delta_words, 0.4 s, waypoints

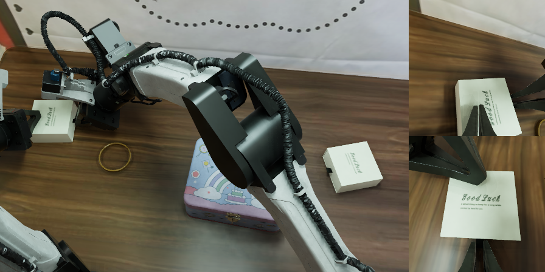R -243 686 421, -70 71 -5, -6 1 100, 9. L -323 657 411, 33 56 76, 93 -34 -16, 2. Camera 708, 0 87 49, 100 0 0

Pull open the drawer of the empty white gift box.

R right 45 away 5 tipaway 0 close 1 L right 3 down 8 near 3 cw 1 close 1
